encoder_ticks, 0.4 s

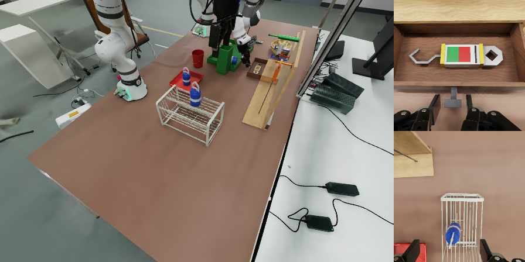R joints 4 13 -10 -73 3 84 -6, 602 -559 464, -3 2 -100, 1 -100 -2, 88. L joints -42 35 4 -110 54 160 -90, 571 130 37, 49 3 -87, 6 -100 0, 40. Camera 814 -1087 757, -30 51 -80, 87 50 -1
2088,2194,1935,1219,2080,2998,1983,88,1574,2447,2094,795,2664,3872,1020,40

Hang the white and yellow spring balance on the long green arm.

2013,2255,1983,1264,2239,2983,1619,88,1657,2385,2003,776,2563,3838,1252,40
